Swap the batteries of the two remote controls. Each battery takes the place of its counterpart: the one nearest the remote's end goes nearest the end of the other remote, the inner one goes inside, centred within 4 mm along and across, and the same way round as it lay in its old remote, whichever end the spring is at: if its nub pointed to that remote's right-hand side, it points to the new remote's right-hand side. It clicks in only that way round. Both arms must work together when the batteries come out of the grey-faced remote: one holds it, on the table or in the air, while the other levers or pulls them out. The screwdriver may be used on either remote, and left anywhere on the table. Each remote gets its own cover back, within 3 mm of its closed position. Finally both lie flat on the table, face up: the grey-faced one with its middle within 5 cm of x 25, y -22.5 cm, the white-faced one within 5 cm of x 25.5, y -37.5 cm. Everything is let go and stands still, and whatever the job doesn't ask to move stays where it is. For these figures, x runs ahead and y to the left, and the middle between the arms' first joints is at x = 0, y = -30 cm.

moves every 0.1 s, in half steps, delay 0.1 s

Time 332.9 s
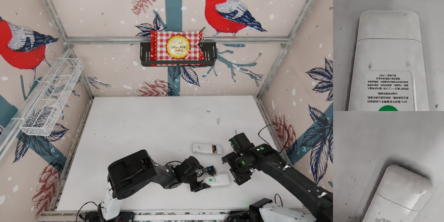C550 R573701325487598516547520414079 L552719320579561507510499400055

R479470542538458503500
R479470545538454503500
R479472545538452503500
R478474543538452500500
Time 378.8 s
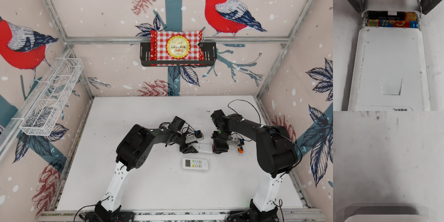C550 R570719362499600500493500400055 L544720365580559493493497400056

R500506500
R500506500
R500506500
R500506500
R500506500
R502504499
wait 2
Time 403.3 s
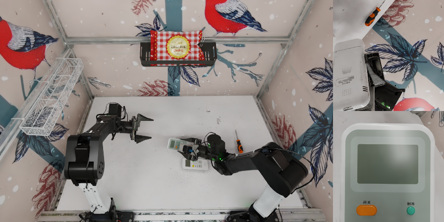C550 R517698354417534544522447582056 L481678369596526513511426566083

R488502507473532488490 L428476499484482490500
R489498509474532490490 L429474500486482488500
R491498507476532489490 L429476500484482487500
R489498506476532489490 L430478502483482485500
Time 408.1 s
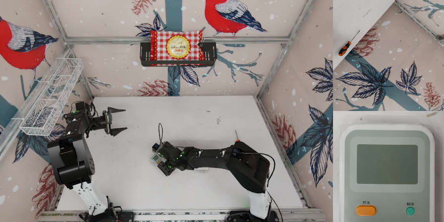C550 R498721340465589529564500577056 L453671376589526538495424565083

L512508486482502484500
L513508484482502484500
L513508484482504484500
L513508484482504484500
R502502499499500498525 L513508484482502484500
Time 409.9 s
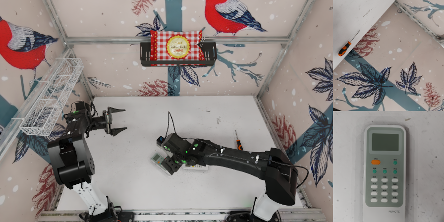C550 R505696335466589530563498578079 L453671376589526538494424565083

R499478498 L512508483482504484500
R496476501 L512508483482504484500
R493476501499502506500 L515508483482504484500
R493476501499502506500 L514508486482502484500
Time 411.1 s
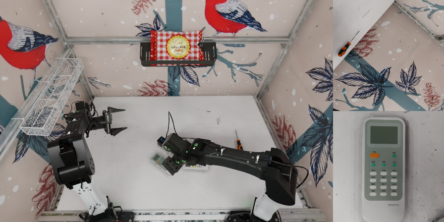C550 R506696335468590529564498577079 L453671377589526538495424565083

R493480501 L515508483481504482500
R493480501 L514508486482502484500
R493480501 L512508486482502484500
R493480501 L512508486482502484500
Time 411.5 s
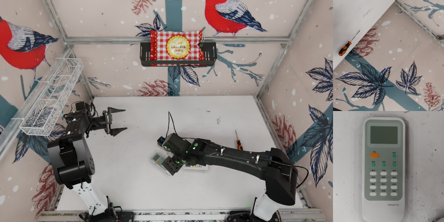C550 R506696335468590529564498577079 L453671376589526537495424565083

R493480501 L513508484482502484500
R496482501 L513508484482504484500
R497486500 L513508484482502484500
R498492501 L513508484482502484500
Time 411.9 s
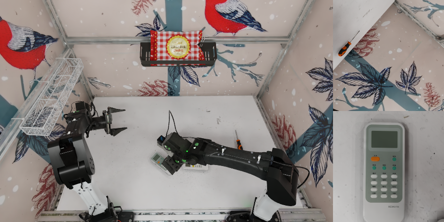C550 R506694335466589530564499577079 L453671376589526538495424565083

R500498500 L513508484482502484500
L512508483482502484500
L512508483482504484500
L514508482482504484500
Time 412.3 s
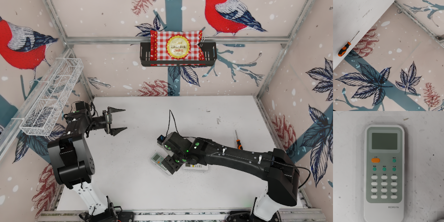C550 R506694335466589530564499577079 L453671377589526538494424565083

L515508483482504484500
L513508484482502484500
L512508486482502484500
L512508486482502484500
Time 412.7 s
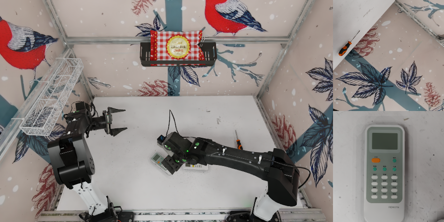C550 R506694335466589530564499577079 L453671376589526537495424565083

L513508484482502484500
L513508484482502484500
L513508484482502484500
L513508484482502484500
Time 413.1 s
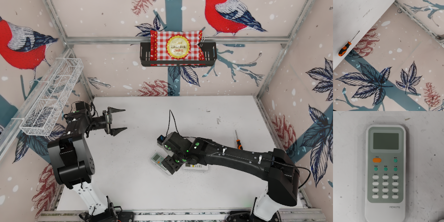C550 R505694335465589529564499577079 L453671377589526538495424565083

L513508484482504484500
L513508484482504484500
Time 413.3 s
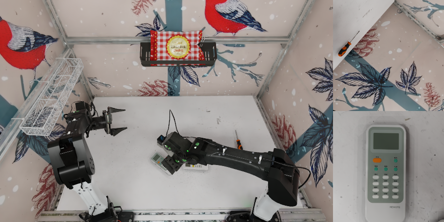C550 R505694335465589529564499577079 L453671377589526538495424565083

done
